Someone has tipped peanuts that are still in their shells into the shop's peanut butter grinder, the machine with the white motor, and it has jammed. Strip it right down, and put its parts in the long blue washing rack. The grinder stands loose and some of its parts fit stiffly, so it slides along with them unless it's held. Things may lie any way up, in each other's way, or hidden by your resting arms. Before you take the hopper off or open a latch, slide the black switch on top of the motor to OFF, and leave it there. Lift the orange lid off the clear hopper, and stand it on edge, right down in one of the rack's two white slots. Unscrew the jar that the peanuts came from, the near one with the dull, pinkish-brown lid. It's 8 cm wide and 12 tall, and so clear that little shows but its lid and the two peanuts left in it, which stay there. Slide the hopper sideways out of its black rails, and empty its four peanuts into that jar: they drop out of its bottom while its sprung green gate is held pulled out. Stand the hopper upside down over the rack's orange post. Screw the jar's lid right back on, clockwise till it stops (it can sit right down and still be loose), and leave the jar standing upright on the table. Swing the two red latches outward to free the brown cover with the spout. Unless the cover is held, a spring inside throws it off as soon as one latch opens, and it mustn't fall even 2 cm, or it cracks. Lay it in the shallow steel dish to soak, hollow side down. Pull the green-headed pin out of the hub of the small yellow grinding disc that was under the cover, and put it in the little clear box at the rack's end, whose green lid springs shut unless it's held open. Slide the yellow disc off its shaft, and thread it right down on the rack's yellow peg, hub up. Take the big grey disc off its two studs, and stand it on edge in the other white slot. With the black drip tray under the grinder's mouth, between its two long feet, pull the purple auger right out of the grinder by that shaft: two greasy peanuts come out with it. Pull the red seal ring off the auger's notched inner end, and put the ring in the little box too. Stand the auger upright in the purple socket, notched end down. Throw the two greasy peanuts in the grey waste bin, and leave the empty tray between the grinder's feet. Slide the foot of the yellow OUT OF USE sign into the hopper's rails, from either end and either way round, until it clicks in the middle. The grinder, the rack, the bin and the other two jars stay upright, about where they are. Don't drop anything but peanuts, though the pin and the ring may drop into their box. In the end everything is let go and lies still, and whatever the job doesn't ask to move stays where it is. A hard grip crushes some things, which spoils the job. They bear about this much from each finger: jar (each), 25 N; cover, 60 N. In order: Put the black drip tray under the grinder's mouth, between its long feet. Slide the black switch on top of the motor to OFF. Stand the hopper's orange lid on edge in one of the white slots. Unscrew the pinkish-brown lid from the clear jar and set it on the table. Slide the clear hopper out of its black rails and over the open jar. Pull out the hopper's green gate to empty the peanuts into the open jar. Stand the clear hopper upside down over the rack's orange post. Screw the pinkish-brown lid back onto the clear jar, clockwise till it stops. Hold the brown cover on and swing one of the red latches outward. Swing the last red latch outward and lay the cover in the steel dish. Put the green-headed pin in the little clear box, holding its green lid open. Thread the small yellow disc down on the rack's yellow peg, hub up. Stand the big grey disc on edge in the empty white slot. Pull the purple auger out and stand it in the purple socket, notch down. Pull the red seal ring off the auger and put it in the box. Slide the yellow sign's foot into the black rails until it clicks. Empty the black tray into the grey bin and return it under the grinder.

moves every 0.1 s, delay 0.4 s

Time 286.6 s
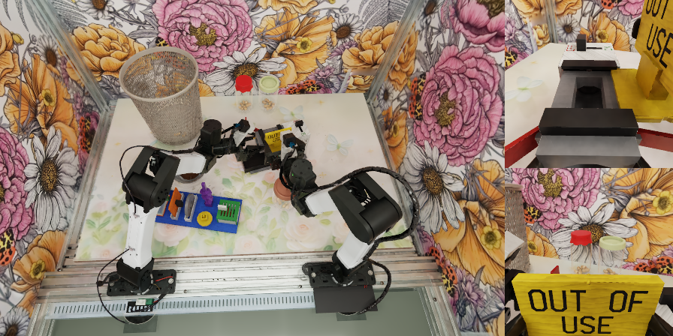C559 R521694392470498595595502530088 L509707398593521530531500405056

R497503511
R496503512
R497504513
R497504514
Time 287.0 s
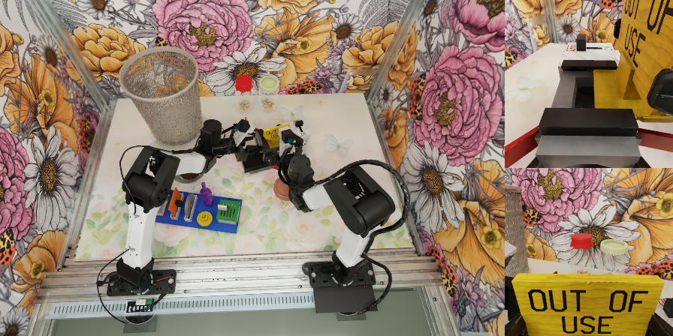C559 R520694395470497595595502531088 L509707398593521530531500405056

R498502513
R498501512
R499501508
R500501505
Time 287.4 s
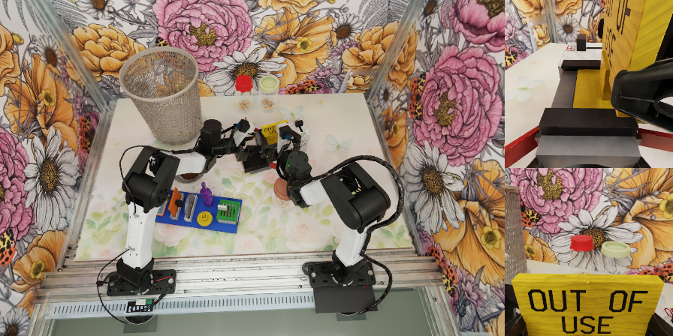C559 R518694399469497595595501531088 L509707398593521530531500405056

R501501502
hold
hold
R501501501499501500514 L501500500500500500522
